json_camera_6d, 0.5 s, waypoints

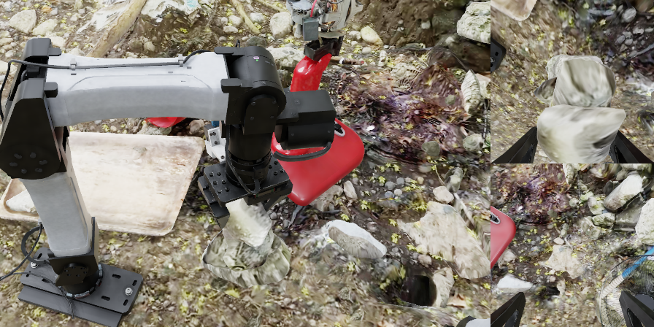R 419 -48 654, 12 18 98, 96 22 -15, 95. L -3 73 726, -6 67 74, 90 -29 33, 71. Camera 779, 0 -62 -79
{"right": {"position": [0.419, -0.048, 0.654], "rotation": [0.240, -0.960, 0.146, 0.964, 0.217, -0.154], "gripper": 0.095}, "left": {"position": [-0.003, 0.073, 0.726], "rotation": [-0.432, -0.682, 0.590, 0.900, -0.286, 0.330], "gripper": 0.071}}

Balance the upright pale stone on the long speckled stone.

{"right": {"position": [0.419, -0.048, 0.654], "rotation": [0.239, -0.960, 0.146, 0.964, 0.217, -0.154], "gripper": 0.095}, "left": {"position": [-0.003, 0.073, 0.726], "rotation": [-0.432, -0.682, 0.590, 0.900, -0.286, 0.330], "gripper": 0.094}}
